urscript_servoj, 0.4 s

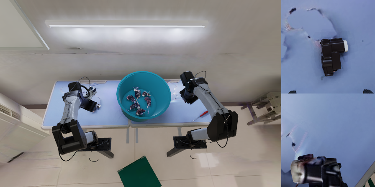R joints 12 80 65 -70 14 68, 247 -298 141, 13 -21 -97, -83 -55 1, 24. L joints 15 72 47 -53 9 39, 235 346 93, 25 -10 -96, -41 -91 -1, 72. Camera -175 41 991, 49 -3 -87, -2 -100 2
servoj([0.2110, 1.3929, 1.1317, -1.2296, 0.2370, 1.1848]) # right
rq_move(188) # right
servoj([0.2637, 1.2536, 0.8256, -0.9285, 0.1624, 0.6754]) # left
rq_move(55) # left

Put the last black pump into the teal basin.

servoj([0.4424, 1.4789, 1.2989, -1.3373, 0.2485, 1.3223]) # right
rq_move(255) # right
servoj([0.2279, 1.3828, 0.6946, -0.6872, 0.1531, 0.6235]) # left
